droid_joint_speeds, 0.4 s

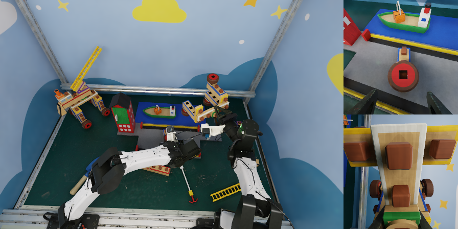R joints -10 72 43 29 -38 -94, 402 -272 296, 88 47 -1, -2 6 100, 31. L joints -63 134 109 -48 -51 -67, 355 -79 87, 78 20 -60, 25 -97 0, 69. Camera -115 -76 901, 62 -1 -78, 3 -100 3

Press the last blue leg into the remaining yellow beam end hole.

[0.00, 0.00, 0.00, 0.00, 0.00, 0.00, 1.00, 0.00, -0.01, -0.03, 0.05, 0.01, 0.01, 0.24]
